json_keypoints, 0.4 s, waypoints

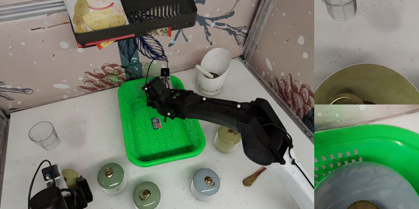R 585 -76 68, 75 -27 -60, -33 -94 2, 86. L 339 327 74, 81 6 -58, 7 -100 0, 79. Camera 68 131 717, 58 -19 -79, -32 -95 0
{"right": {"points": [494.3, -42.8, 139.4, 602.2, -25.7, 66.8, 567.2, -125.7, 68.6]}, "left": {"points": [241.4, 320.6, 143.2, 342.2, 278.1, 73.5, 335.5, 376.5, 73.6]}}

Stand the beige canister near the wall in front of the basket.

{"right": {"points": [500.3, -40.8, 132.6, 607.9, -22.9, 59.4, 573.1, -123.9, 61.4]}, "left": {"points": [234.4, 319.6, 134.9, 333.9, 285.4, 63.8, 327.7, 368.3, 63.9]}}
